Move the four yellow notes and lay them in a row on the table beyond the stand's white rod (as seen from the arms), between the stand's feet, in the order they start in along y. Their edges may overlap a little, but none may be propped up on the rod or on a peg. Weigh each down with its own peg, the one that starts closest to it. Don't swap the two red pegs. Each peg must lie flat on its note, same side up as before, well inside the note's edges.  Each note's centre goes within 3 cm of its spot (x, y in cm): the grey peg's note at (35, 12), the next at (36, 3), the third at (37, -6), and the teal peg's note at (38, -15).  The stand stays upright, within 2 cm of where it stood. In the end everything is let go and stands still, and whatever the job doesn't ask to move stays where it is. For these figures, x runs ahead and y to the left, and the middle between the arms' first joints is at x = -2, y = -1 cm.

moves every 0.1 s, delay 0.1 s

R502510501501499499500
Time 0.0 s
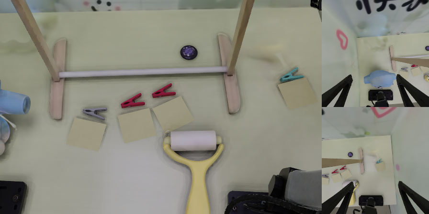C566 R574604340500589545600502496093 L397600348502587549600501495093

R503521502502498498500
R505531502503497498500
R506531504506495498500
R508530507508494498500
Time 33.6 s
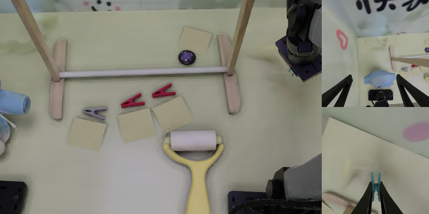C566 R580660345536591522545503411017 L397601348502587549600501495093

R475504454494493501500
R472505461495495501500
R469502467497497501500
R472501475
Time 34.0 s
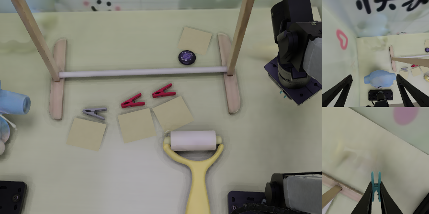C566 R571659331533592521555499416017 L397601348502587549600501495093

R471502477499502500500
R470502478499504499500
R479501483499504498500
R479500487500506498500
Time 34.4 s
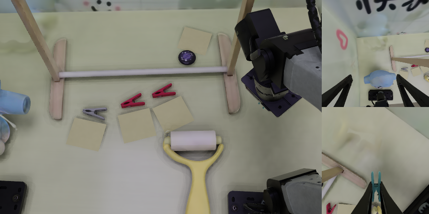C566 R556659325529593523561500421017 L397601348502587549600501495093

R476500489500506498500
R480499492500505498500
R475498497500505498500
R472496501501506498500
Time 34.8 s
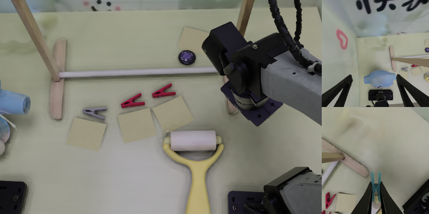C566 R549660322530593522561499421017 L397601348502587549600501495093

R469496502501504498500
R467497504501505498500
R468497506501506498500
R463497509501506498500
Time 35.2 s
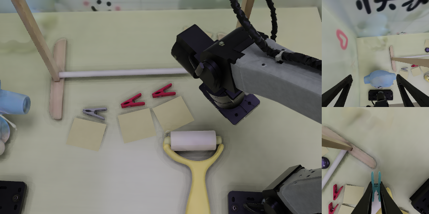C566 R538660323529593522561499421017 L397601348502587549600501495093

R475498506501505498500
R478498509501505498500
R477498513500505497500
R473499516500504497500
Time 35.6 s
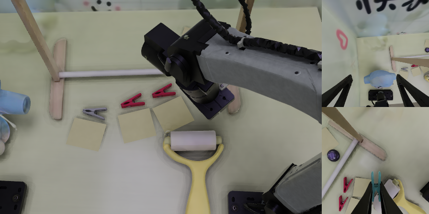C566 R527659326529593522560500420017 L397601348502587549600501495093

R472499522500504497500
R476500525499504497500
R483499522499504497500
R489500526499504496500
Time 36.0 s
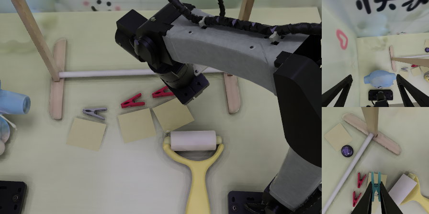C566 R516659334529593523559501419017 L397601348502587549600501495093

R494501529498504496500
R497501529498504496500
R504502533498504495500
R509502534497503495500
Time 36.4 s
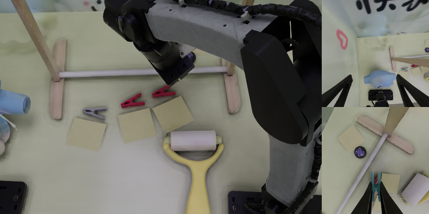C566 R511658344529593523556503417017 L397601348502587549600501495093

R510502535498503495500
R514503536498504495500
R517503536497504494500
R518503533497504494500
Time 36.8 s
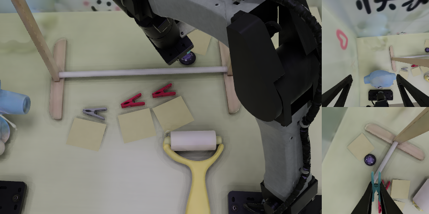C566 R511658356530593522552503415017 L397601348502587549600501495093

R521505534497505494500
R524507533497506494500
R522507528497505494500
R523518525497506494500
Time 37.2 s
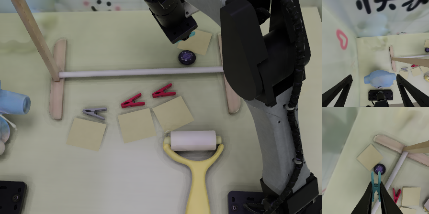C566 R515658369531593520547503412017 L397601348502587549600501495093

R521524520496506494500
R519528519497507494500
R517526516497506495500
R513523509498504495500
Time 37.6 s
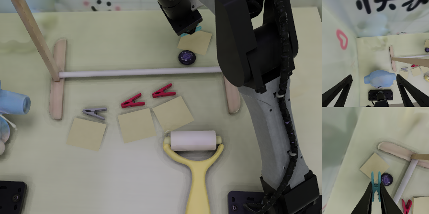C566 R519664376534593516542501409017 L397601348502587549600501495093

R509520505499503496500
R507519503500502496500
R507520502500502496500
R507521500499502496500
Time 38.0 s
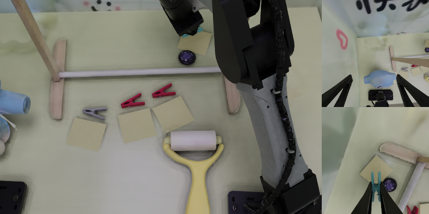C566 R520668378534593516540501408017 L397601348502587549600501495093

R507521500499502496500
R507521500499502496500
R508522499498502496500
R508521499498502496500
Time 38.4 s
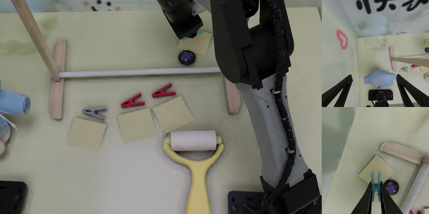C566 R520670378534593516540501408017 L397601348502587549600501495093

R508518499498502496500
R508515499498502496500
R508513498498502496500
R508513498498502496500
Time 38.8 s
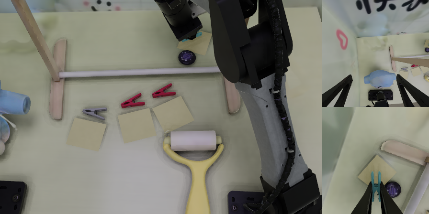C566 R520672378534593516540501408017 L397601348502587549600501495093

R508513498498502496500
R508513498498502496500
R508512498498502496500
R507507498499502497500
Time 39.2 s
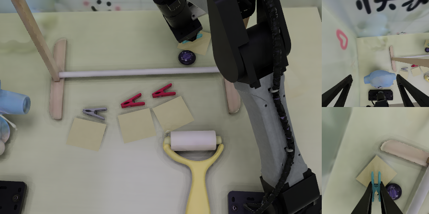C566 R521674378535592515540499408017 L397601348502587549600501495093

R504501500
R502498500
R500498500
R499498500
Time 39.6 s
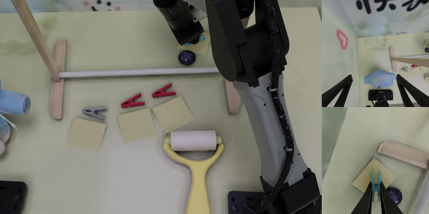C566 R522676377538592514539498408017 L397601348502587549600501495093

hold
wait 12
R500499501500499500530
R500499501500499500530
R499499501500499500518
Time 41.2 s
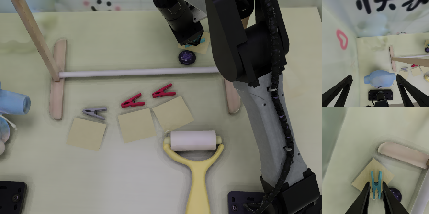C566 R522676377538592514538498408036 L397601348502587549600501495093

hold
hold
hold
R501491500
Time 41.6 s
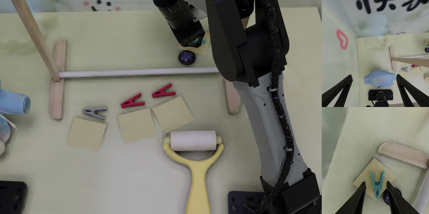C566 R522676378538592514538498408045 L397601348502587549600501495093

R501483500
R498468497500497500500
R495457494500494499500
R486458483501490498508
